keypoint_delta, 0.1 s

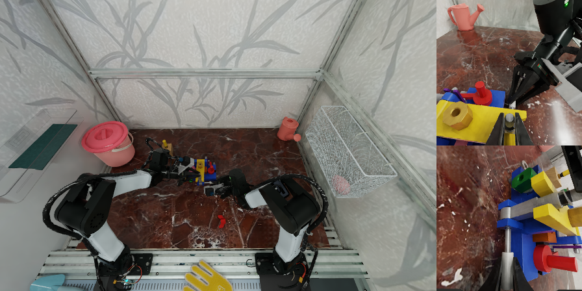R -26 765 385, -73 50 48, -3 -71 70, 12. L -98 686 389, 93 34 11, 13 -3 -99, 9. Camera 797, 0 77 64, 100 0 0

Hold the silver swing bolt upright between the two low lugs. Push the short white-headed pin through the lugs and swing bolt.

R497500500500492508500509491 L500500500499500509501500491
